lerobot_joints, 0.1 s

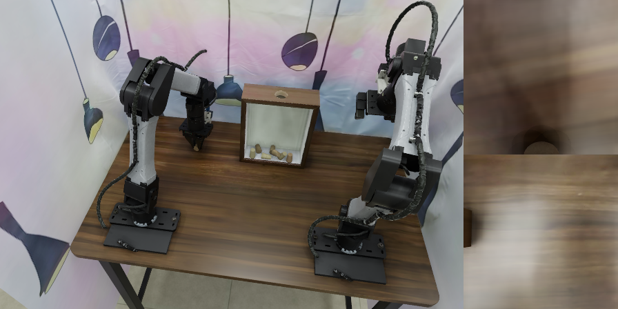R joints -11 66 82 -80 -6 -10, 236 -319 273, 45 1 -89, 2 -100 -1, 91. L joints -17 110 70 -55 1 -5, 301 199 18, -9 2 -100, -20 -98 0, 19. Camera -491 -33 860, 67 9 -73, 14 -99 0
{"right_j1.pos": -10.9, "right_j2.pos": 66.2, "right_j3.pos": 82.2, "right_j4.pos": -80.0, "right_j5.pos": -5.5, "right_j6.pos": -10.5, "right_grip.pos": 98, "left_j1.pos": -16.6, "left_j2.pos": 110.1, "left_j3.pos": 70.2, "left_j4.pos": -55.5, "left_j5.pos": 0.6, "left_j6.pos": -4.8, "left_grip.pos": 20}

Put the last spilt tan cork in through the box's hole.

{"right_j1.pos": -10.9, "right_j2.pos": 66.2, "right_j3.pos": 82.2, "right_j4.pos": -80.0, "right_j5.pos": -5.5, "right_j6.pos": -10.5, "right_grip.pos": 99, "left_j1.pos": -18.8, "left_j2.pos": 89.5, "left_j3.pos": 67.9, "left_j4.pos": -59.7, "left_j5.pos": 3.2, "left_j6.pos": 1.3, "left_grip.pos": 0}
